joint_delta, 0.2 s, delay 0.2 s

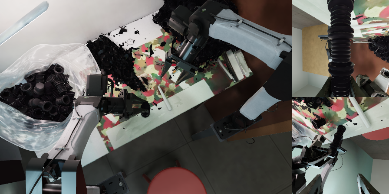R joints 19 99 84 -80 -45 57, 241 -99 180, -28 65 -71, -69 -65 -32, 59. L joints -30 98 57 -32 64 -109, 206 18 121, -34 -85 -41, 93 -37 -1, 29. Camera 51 91 798, 26 -13 -96, -45 -89 0

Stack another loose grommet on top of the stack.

R500500500500500500499 L500516508489499513496
